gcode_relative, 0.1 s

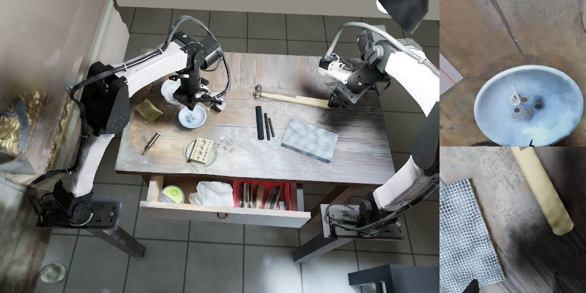R 340 -324 135, 17 23 -96, 78 -63 -1, 50. L 345 106 69, -1 2 -100, -87 49 1, 18. Camera -214 8 886, 45 1 -89, 3 -100 1

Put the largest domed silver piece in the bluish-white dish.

T1 G91 G1 X0.0 Y0.0 Z0.0 A0.0 B0.0 C0.0 S49.9
T2 G91 G1 X-1.5 Y-1.9 Z-0.2 A0.0 B0.1 C0.3 S17.2
